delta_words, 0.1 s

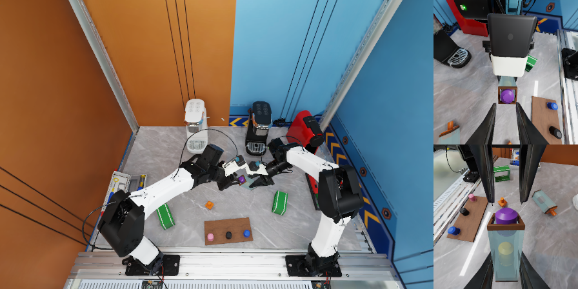R 145 757 421, -76 61 -20, -25 0 97, 36. L 79 701 406, 73 65 20, 27 -1 -96, 31. Camera 877, 0 76 64, 100 0 0

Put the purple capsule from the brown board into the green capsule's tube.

R right 0 close 36 L right 2 near 1 cw 1 close 1
